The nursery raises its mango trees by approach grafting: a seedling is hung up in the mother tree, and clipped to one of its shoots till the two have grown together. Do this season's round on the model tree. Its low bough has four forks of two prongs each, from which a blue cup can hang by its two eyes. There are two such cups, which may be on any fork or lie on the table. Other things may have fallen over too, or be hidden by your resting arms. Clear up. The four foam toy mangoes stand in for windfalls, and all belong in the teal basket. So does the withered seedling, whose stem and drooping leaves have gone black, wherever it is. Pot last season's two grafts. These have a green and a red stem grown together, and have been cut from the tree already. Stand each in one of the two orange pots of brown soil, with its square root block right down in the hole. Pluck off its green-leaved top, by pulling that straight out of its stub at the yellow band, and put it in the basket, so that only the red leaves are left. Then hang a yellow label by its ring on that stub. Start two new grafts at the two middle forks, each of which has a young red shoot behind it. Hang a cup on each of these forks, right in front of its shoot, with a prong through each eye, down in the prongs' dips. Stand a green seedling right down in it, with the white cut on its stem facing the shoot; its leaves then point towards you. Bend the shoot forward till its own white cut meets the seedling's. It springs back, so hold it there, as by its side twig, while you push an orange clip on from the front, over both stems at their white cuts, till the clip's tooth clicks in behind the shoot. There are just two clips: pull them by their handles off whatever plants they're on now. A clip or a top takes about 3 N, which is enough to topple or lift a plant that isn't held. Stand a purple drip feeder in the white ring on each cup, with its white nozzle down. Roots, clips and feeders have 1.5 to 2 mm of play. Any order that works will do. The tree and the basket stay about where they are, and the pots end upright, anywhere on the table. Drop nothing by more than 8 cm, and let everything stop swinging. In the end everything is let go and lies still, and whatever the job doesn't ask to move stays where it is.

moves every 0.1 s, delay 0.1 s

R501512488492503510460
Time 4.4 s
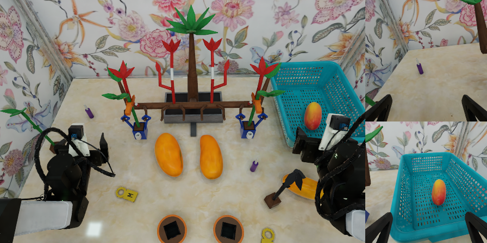C553 R589640341521526594598496479093 L420646349486521597597520510094

R501524476484506520460
R504512460484512529460
R506498450487517532474
R505483440491520533483
R502475434493521533495
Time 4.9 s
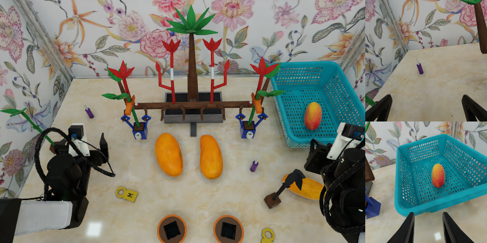C553 R588638328521540589592522468029 L420646349486521597597520510094

R496477426493517529500
R490483420492512525500
R482492420491502518500
R477496422492494513500
R475505434489485505500
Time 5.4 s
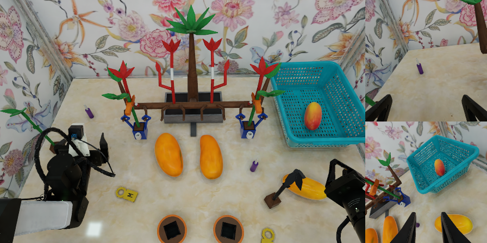C553 R579623301512540591580550468029 L420646349486521597597520510094

R479509445488480499500
R486514463487482490500
R487516476488483484500
R486520491492487476500
R490522503497494470500
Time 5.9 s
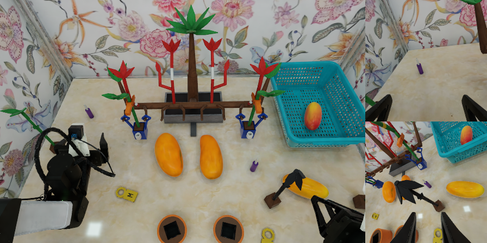C553 R564628287480554581592540496029 L420646349486521597597520510094

R493517515509503471500
R491513521519507474500
R491510520527506481500
R492506518532506487500
R499502513531506494500
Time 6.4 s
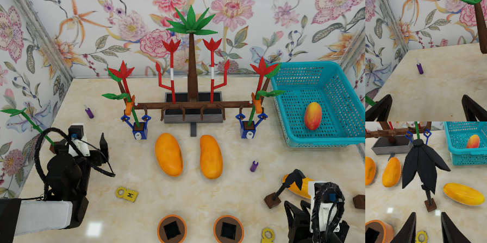C553 R557639292495549587600503504029 L420646349486521597597520510094

R502498510528505497500
R504494507521505499500
R505494506516505500500
R504491504511504500500
R504492503508503500500
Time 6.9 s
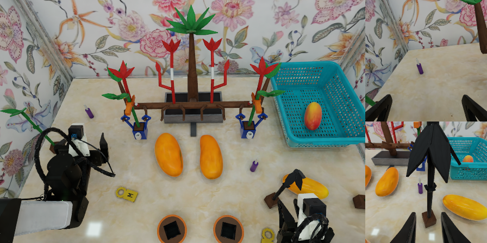C553 R556643293498530595600499502029 L420646349486521597597520510094

R504491502506503500500
R505493501505502499500
R504493501504502499500
R504493501503502499500
R504493501503502499500
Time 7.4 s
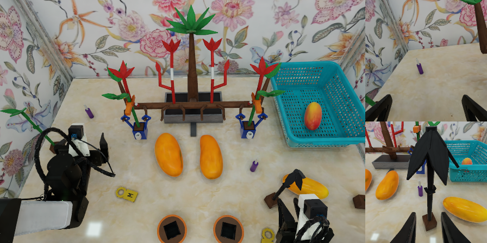C553 R556642294499528596600500502029 L420646349486521597597520510094

R504493501503502499500
R504493501503502499500
R504493501503502499500
R504493501503502499500
R504493501503502499500
R504493501503502499500
R502494501
R501495500
R500496500
R500496500
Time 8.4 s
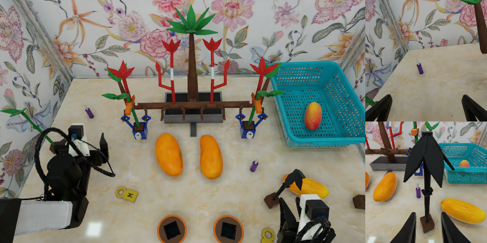C553 R557641294500526597600498500029 L420646349486521597597520510094

R500496500
R500496500
R500496500
R499496500
R499496500
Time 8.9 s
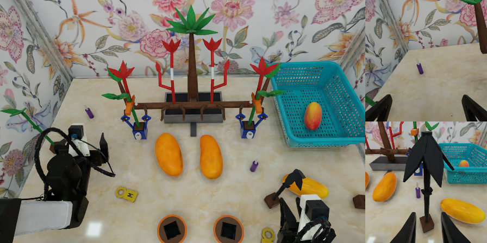C553 R557641294501526597600498500029 L420646349486521597597520510094

R499496500
R499496500
R499496500
R500497500
R500498500
R500498500
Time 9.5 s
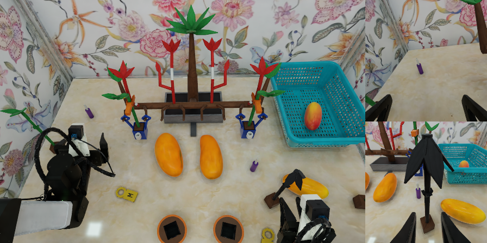C553 R557641294501526597600498500029 L420646349486521597597520510094

R488500507499495502500
R477501514498490504500
R481505521499492504500
R485506524501492501500
R490509522500494497500
R496510519499497496500
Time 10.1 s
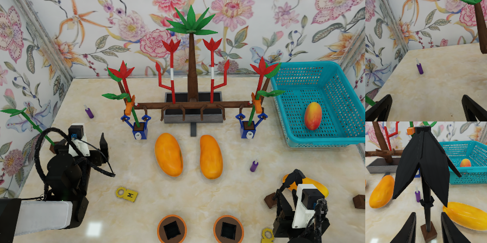C553 R558644301503527596600500496029 L420646349486521597597520510094

R493506512500495498500
R491506506500494499500
R490503502500494501500
R491501501500495502500
R493499501500496502500
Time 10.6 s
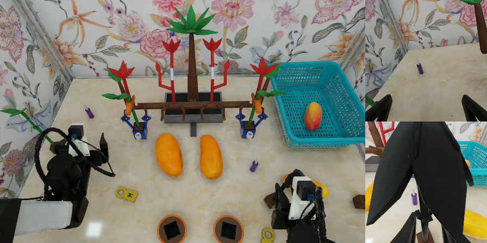C553 R558645304504528596600497497029 L420646349486521597597520510094

R494496501501497502500
R494496501501497502500
R494496501501497502500
R494496501501497502500
R495496501501497502500
R495496501501497502500
R495496501501497502500
R494496501501497502500
R494496501501497503500
R495496501501497503500
R495496501501498502500
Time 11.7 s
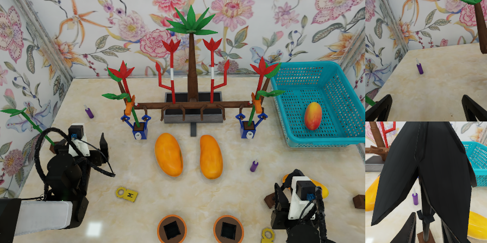C553 R557645304503528596600497498029 L420646349486521597597520510094

R495496501501498502500
R496497501
R497497501
R496497501
R496497501
R497497501
R497497501
R497497501
R496497501
R497497501
R496497500
R496497501500498502472
R497497501500498502472
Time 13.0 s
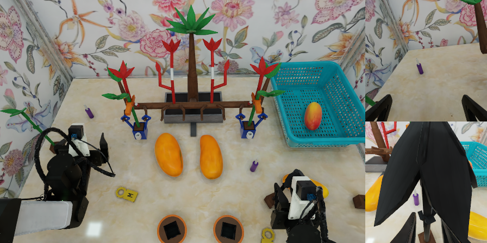C553 R557644304502527596600498498012 L420646349486521597597520510094

R497497501500499502489
R497498500500498501492
R497498500500499501492
R497498501500499501492
R499491499498498497492
R500483497496497494492
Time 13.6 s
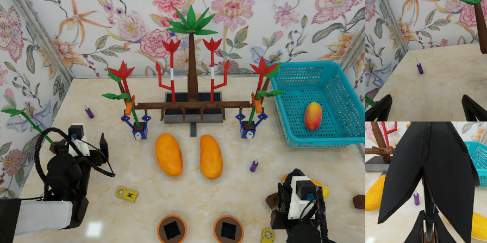C553 R557644304502528596600498499009 L420646349486521597597520510094

R496466500494494491492
R492455504493491489492
R500451521488495485492
R510454535484499480492
R519462548479500478492
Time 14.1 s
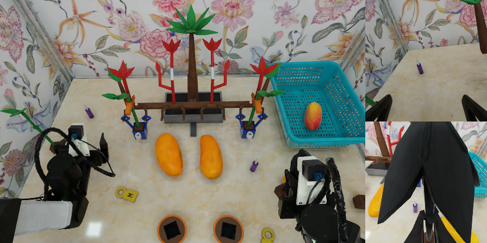C553 R560624310508536593599486497009 L420646349486521597597520510094

R519469553477496479492
R522478556475492480492
R523484558474489481492
R522498558472485482492
R521506558471483483492
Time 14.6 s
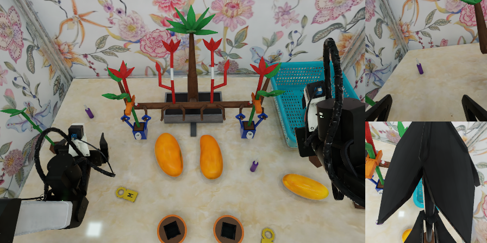C553 R574612336525560576592461500009 L420646349486521597597520510094

R520519557470482486492
R520528558469482488492
R521537554471483493492
R523542551472485497492
R525549545475488501492
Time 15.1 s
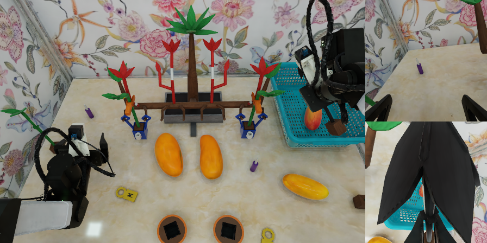C553 R586619360526579556585454525009 L420646349486521597597520510094

R527553542477491504492
R526559538481494504492
R525562538484495504492
R518556534491496502492
R514549532497497500492
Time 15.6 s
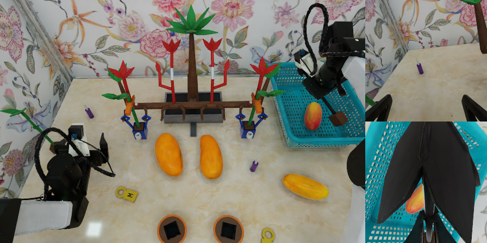C553 R601642382524590536584462539009 L420646349486521597597520510094

R505541512498497500492
R500534501500497501492
R497533494498498502492
R497527491498498502492
R498505500502498502519
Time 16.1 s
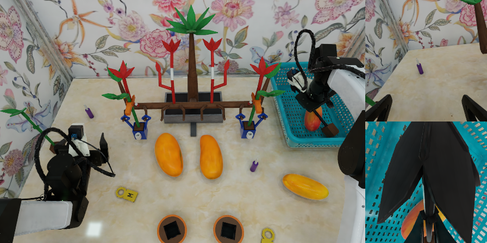C553 R603659382525592529583464543009 L420646349486521597597520510094

R495503500502498504519
R495503500501499504515
R495503499500499503500
R496502499500499503500
R496502498500498503500
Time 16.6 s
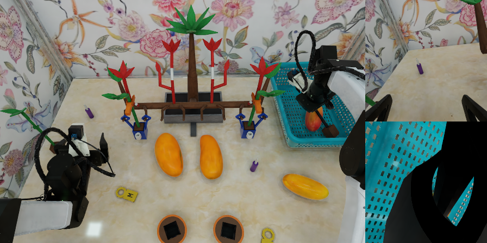C553 R603659382525592531583463542026 L420646349486521597597520510094

R497502498500499503500
R496502498500499503500
R495506498499499504500
R494510499498499504500
R494510499498499504500
R494510499498499504500
R495509499498499504500
R495509499498499504500
R495509499498499503500
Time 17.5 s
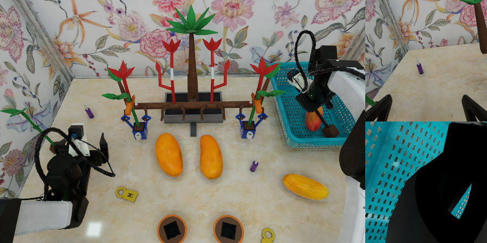C553 R603659383524592531583464542026 L420646349486521597597520510094

R496509498498500503500
R497508498498500503500
R496508498498500503500
R497508498498500503500
R497508498498500503500
R497508498498500503500
R497508498498500503500
R497508498498500503500
R497508498
R498506499
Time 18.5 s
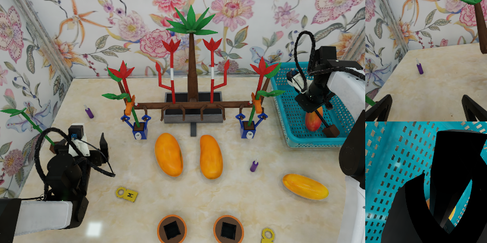C553 R602661382522593531584466543026 L420646349486521597597520510094

R499503499
hold
hold
hold
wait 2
R496484492
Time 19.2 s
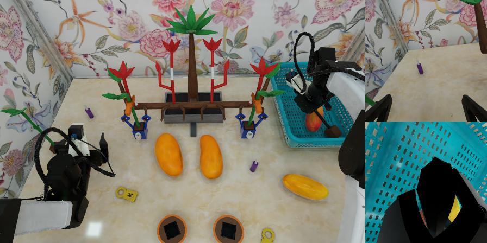C553 R601661382521593530584467543026 L420646349486521597597520510094

R493467484498500500500
R485457480499497504540
R477444480501493507540
R479440465502488510540
R484442449500484512519
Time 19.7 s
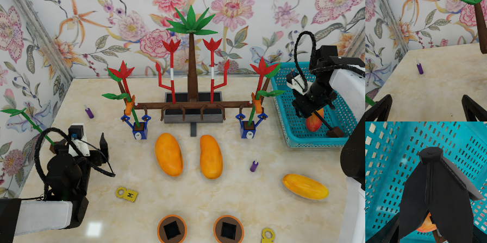C553 R597654376515595526585474547074 L420646349486521597597520510094

R488450432498480512510
R490457425498477511500
R489470421499474508500
R485479419500472505500
R482492422501469503500
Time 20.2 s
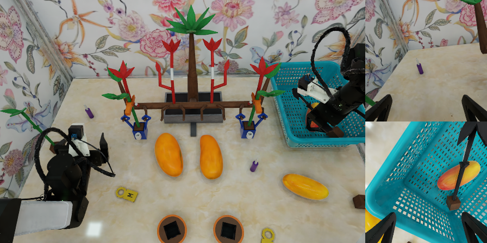C553 R593641348496597524574486565084 L420646349486521597597520510094

R481500427503468502500
R482515432501471503500
R483526435499474505500
R487531447497480507500
R489533456496484508500
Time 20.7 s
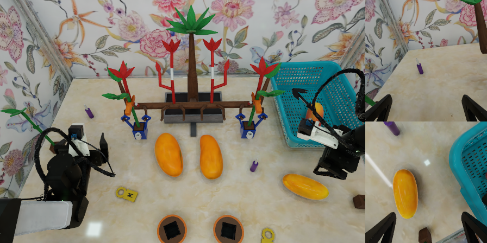C553 R586648320484597516553495585084 L420646349486521597597520510094

R492527470496489507500
R493522477496492506500
R495510488499495504500
R496505493500496503500
R496502495500497503500
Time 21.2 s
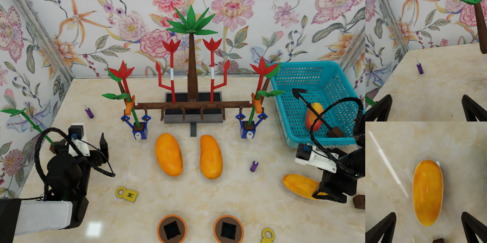C553 R585657313478597509547502588084 L420646349486521597597520510094

R496502494500497502500
R498500496500498501500
R499499497500498500500
R499499497
R499499497
R499499497
R499499497
R499499497
R499499497
R499499497
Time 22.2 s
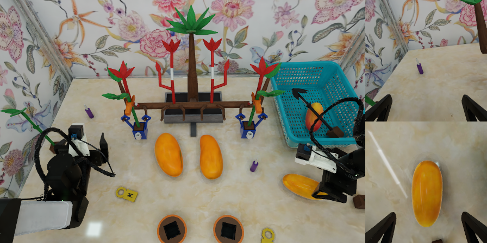C553 R585657313477597510546502589084 L420646349486521597597520510094

R499499497
R499499497
R499499498
R499499498
hold
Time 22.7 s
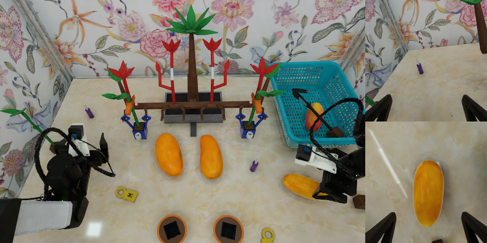C553 R585657313477597509545502589084 L420646349486521597597520510094

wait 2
R500508504504504497500
R501517509508507495500
R499529507506507496500
R497535508504506497500
R495534506501504498500
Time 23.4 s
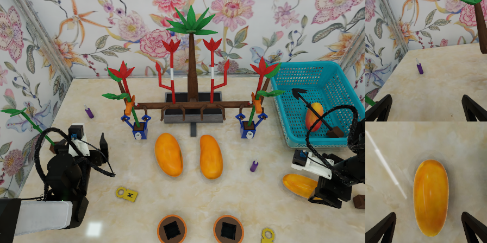C553 R583663311479597512548499588084 L420646349486521597597520510094

R494533502498503499500
R497523502
R500514503
R501507505
R501506503
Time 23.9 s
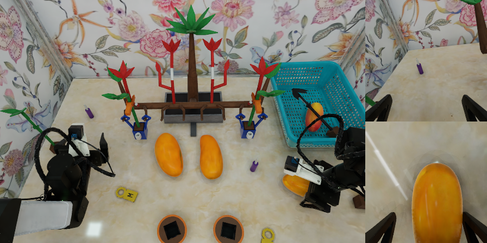C553 R582670312479597511549500587084 L420646349486521597597520510094

R502503504501501499500
R502501506
R502501506
R502501506
R502501506
R502501506
R502501506
R502501505
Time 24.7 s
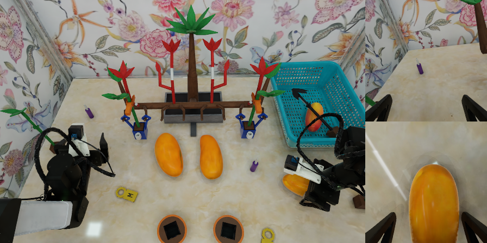C553 R582670312479597512549500587084 L420646349486521597597520510094

R502501504
R501500503
R501500502
R501500502
hold
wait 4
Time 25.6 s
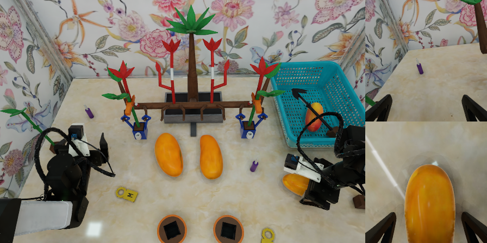C553 R582670313480597512549499587084 L420646349486521597597520510094

hold
hold
R500500500501500500495
R500500500500500500495
R500500500500500500492
R499500499500500500492
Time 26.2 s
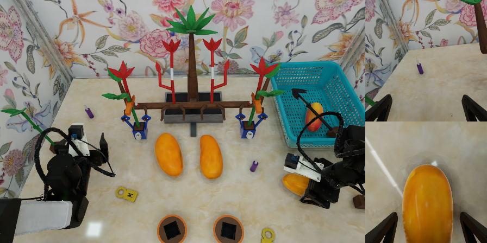C553 R582670313480597513550499587077 L420646349486521597597520510094

R499500499500499500492
R499500499500499500492
R500500499500500500492
R500500499500500500492
R500500499500500500492
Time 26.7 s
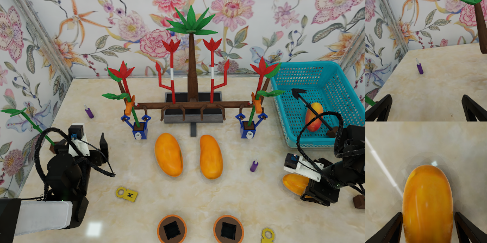C553 R582670314480597513550499587063 L420646349486521597597520510094

R500500499500500500492
R500500499500500500492
R500500499500499500492
R500500499500500500492
R500500499500500500492
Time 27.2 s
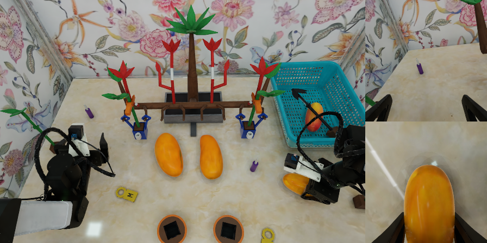C553 R582670314480597513550499587054 L420646349486521597597520510094

R500500499500500500495
R499500499500499500495
R497487489496500501506
R495474479491501502500
R495455487494505503500
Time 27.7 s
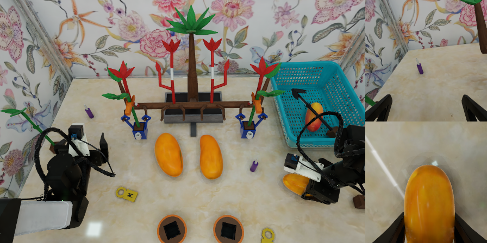C553 R582669312480597510550502587054 L420646349486521597597520510094

R495441498499509504500
R501437515502516504500
R505438525503521504500
R510445538502525502500
R513454545500527501500
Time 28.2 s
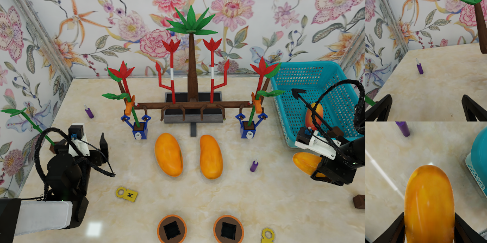C553 R585643323483596522564494577054 L420646349486521597597520510094

R515471556496530500500
R516484562494531499500
R514498569494532499500
R514508571495534500500
R514522569496533502500
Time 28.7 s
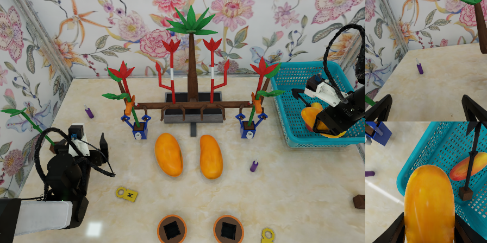C553 R592635351492596525587494550054 L420646349486521597597520510094

R514532567498531503500
R510543551498524505500
R505549539500517505500
R501540519501510504500
R500529508504506502500
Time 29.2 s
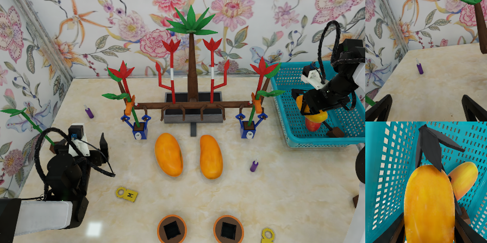C553 R596652370495597522597500524054 L420646349486521597597520510094

R498533499500503502500
R498536495497501502500
R499519501500501501522
R499512503501500501522
R499509502501500501514
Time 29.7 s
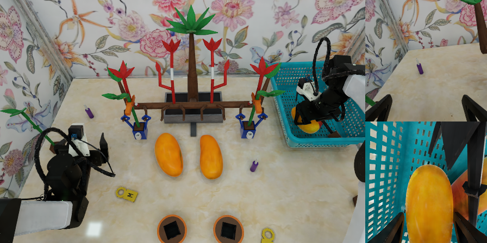C553 R596662368494598520598501521074 L420646349486521597597520510094

R499509501
R498509499
R498508499
R498507499
R498507499
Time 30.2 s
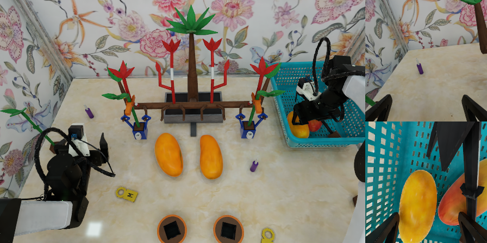C553 R596662368494598520598501521075 L420646349486521597597520510094

R501503500500500500500
R503500502501500499500
R503500502
R503500502
R503500502
R503500502
R503500502
R503500502
R503500502
R503500502
R503500502
R503500502
R502500502
R501500502
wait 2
R501500502
hold
R500484493499499501500
R499467484498498502500
R499454484499499503500
R500445486502501503500
R498445482504508504518
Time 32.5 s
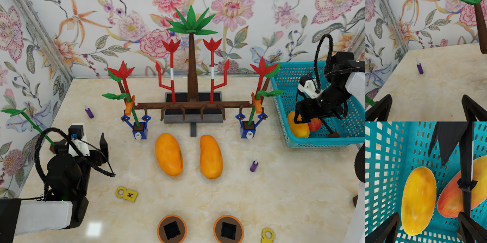C553 R597655367495598520598501521075 L420646349486521597597520510094

R495451475504513505518
R484458460506517505510
R474466448508520504500
R463476440511520505500
R455478446516518504500
